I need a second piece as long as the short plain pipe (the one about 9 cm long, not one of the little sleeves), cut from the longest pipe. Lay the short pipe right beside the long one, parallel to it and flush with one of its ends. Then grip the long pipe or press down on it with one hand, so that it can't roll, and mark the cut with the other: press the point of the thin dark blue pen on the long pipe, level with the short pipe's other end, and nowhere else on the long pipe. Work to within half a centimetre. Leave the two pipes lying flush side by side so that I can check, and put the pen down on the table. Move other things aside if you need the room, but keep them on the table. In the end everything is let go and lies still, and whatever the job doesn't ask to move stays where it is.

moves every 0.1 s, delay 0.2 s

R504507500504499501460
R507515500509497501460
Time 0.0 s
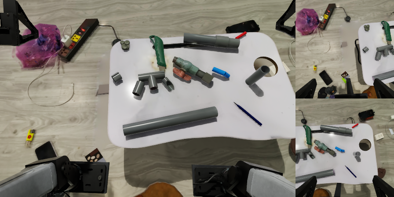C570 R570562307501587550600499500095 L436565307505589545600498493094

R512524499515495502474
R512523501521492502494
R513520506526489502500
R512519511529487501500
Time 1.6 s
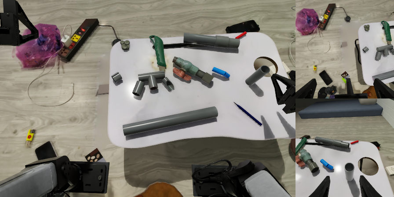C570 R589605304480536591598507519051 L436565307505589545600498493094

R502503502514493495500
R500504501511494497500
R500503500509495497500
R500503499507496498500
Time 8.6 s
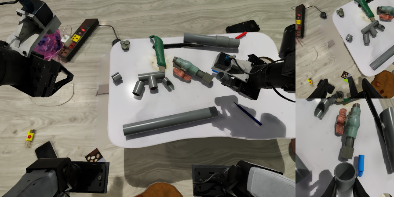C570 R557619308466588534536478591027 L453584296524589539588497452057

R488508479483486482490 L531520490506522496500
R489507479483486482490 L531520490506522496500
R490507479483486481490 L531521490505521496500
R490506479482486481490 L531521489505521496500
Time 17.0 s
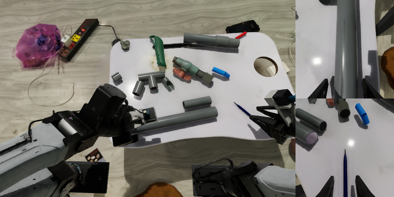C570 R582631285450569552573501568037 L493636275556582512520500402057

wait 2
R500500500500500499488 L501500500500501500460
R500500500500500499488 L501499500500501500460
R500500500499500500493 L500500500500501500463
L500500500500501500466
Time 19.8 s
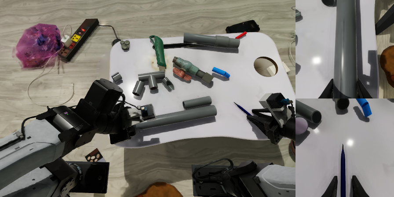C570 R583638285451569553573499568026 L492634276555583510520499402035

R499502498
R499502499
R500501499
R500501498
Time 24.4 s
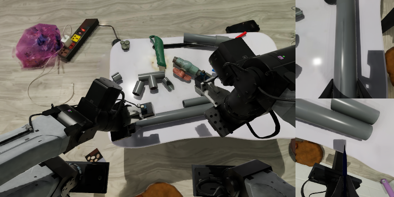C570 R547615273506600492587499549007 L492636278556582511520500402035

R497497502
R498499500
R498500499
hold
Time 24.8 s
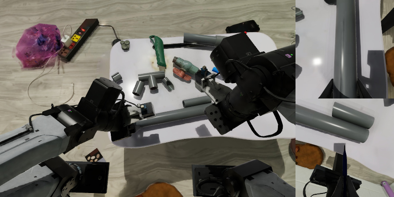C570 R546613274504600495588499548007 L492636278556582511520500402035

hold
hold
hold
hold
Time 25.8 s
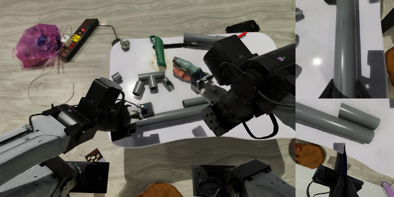C570 R542613273504600495587500550007 L492636278556582511520500402035

R489505507
R488505507
R489505507
R491504507
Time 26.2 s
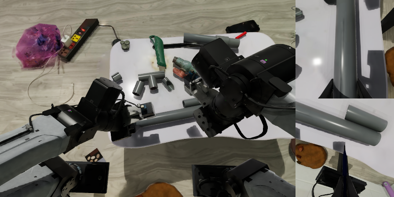C570 R539614272504600494587500550007 L492636278556582511519500402035

R492505507
R492507508
R493507508
R495506507
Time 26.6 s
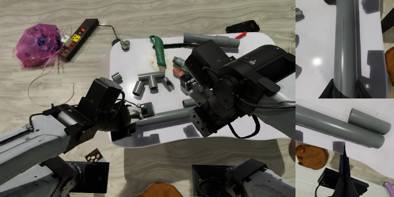C570 R537615273504600494587500549007 L492636278556582511519500402035

R497505506
R498504504
R498504504
R499503503
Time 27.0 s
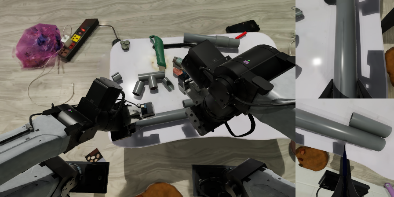C570 R536616274503600495587500549007 L492636278556582511519500402035

R499503501
hold
hold
R501501499
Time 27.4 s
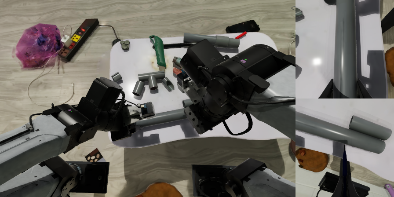C570 R535616275503600495588500548007 L492636278556582511519500402035

R502501498
R502501498
R502501498
R502501498
R502501499
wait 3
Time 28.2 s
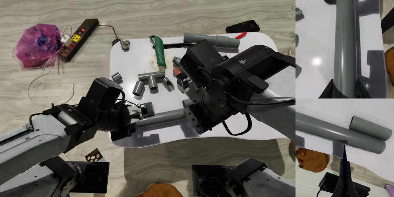C570 R535617275503600495588500548007 L492636278556582511519499402035

R501501499
R501502500
R501503501
R500503502
R500504503
R499505504
R499505505
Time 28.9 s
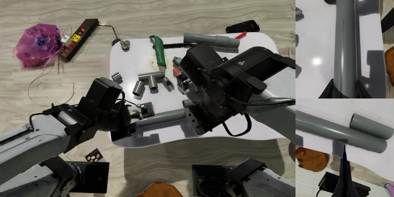C570 R535617274504600494588500548007 L492636278556582511519499402035

R498506506
R498505507
R499504507502499501494
R499503507503499501494
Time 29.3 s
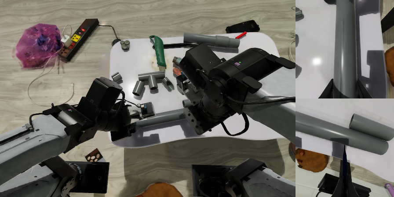C570 R535619275504600494588500548007 L492636278556582511519499402035

R499502507503499501494
R498502507503499501494
R498501508503499501494
R498501508503500501494
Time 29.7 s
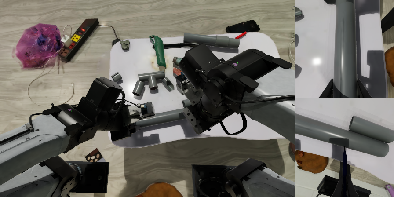C570 R535620275503600494588500548007 L492636278556582511519499402035

R498501508503500501494
R498501508503500501494
R498501508503500501494
R498501508503500501494
R498501508503500501494
R498501507
R499501506
R499501505
R499501504
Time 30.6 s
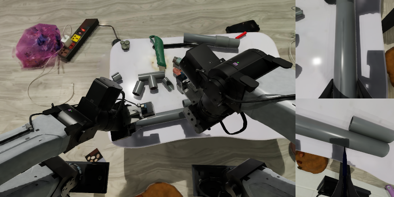C570 R535620276503600495588500548007 L492636278556582511520499402035

R499500503
R499500503
R499500503
R499500503
R499500502
R499500502
R499500502
R499500502
R499500502
R499500502
hold
R500501504
R500502506502500500494
R499502505
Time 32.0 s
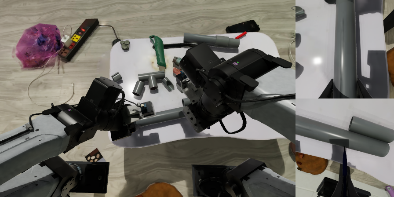C570 R535620277503600496588500548007 L492636279555582512521500402035

R499502505 L500500498
R499502505 L500500498
R500502504 L501500498
R500502504 L501500498
R500502504 L501500498
R500502504 L501500498
R500502504 L501500498
R500502504 L501500498
R500502504 L501500498
R500502504 L501500498
R500502504 L501500498
R500502504 L501500498
R500502504 L500500498
R500502504
R501494495499500500494
R502487486496500500494
R504480478494499500494
R506472470492499501494
R505474473492499501494
R505480474491499500494 L500500503
R506488473489500498494 L499500507501496500490
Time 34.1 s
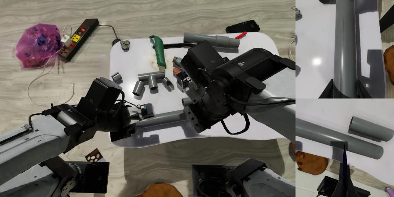C570 R535617277501600499587499548007 L492636277556582509517499401035

R506491474489500498494 L499501507501495500490
R505491476490500499494 L499500507501495500490
R505490477490500499494 L499500507501496500490
R505491478491500499494 L499501506501496500490
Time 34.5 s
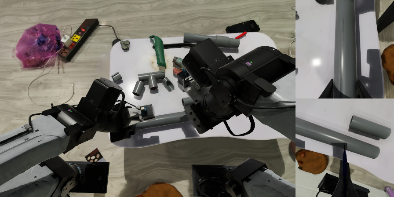C570 R535616276501600498587500549007 L492636277556582508516499401035

R506493480492500499494 L500501506502497500490
R506496483493500498494 L500500505
R506498487494500498494 L500500504
R505499491496500498494 L499501504
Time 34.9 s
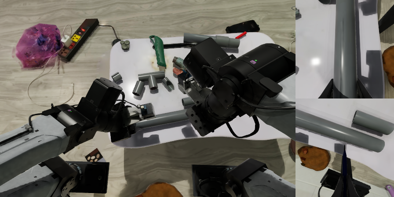C570 R535614273501600494587502549007 L492636277556582509519498402035

R503500495 L500501503
R502500498 L499501502
hold
hold
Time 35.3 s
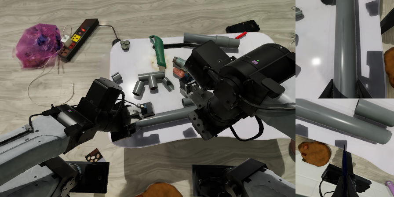C570 R536613270502599490587503549007 L492636278557582511520499402035

hold
hold
hold
hold
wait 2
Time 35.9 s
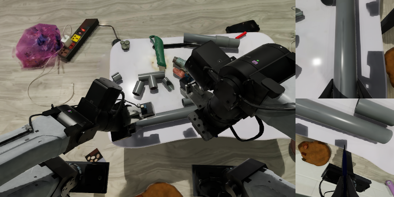C570 R536613270502599490587503549007 L492636278557582511520500402035

hold
R508498507
R516495513
R526497520505500502494
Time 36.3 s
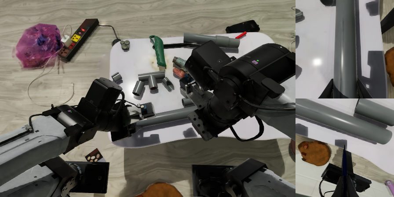C570 R536613270502599490587503549007 L492636278557582511519500402035

R532501522509498504494
R526504517509495503494
R524509516513493505494
R522514516517493507494
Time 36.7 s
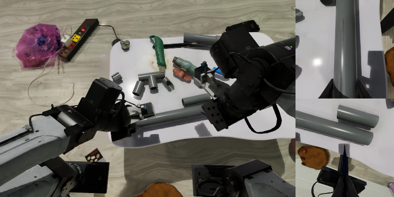C570 R544612276498600495590504543007 L492636278557582511519500402035

R525517518521494510494
R522515521524493511494
R517514524526492512494
R515515526526491512494
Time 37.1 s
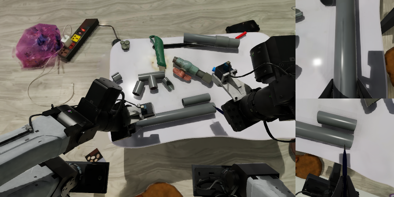C570 R554615279492599512591502542007 L492636278557582511519500402035

R513515526527490512494
R513514527529490512494
R512514527530490512494 L500497499
R513513527532490511494 L500494499
